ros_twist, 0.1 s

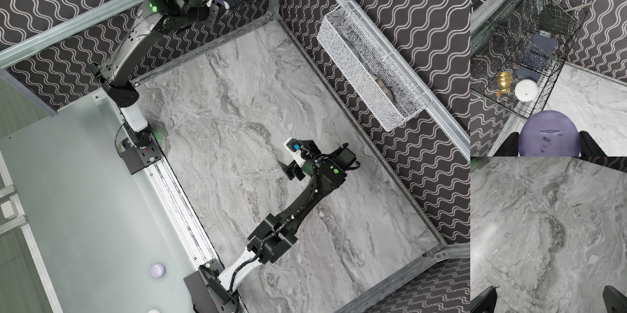R 414 -46 173, -13 81 -57, 96 25 14, 89. L 392 394 422, 71 36 -60, 44 -90 -2, 49. Camera 84 -261 1238, 15 26 -95, 87 -50 0

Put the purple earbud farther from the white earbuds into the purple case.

right_twist: {linear: {x: 0.000, y: 0.000, z: 0.000}, angular: {x: 0.00, y: 0.00, z: 0.00}}
right_gripper: {position: 0.090}
left_twist: {linear: {x: 0.005, y: 0.034, z: -0.007}, angular: {x: 0.00, y: -0.02, z: 0.09}}
left_gripper: {position: 0.006}
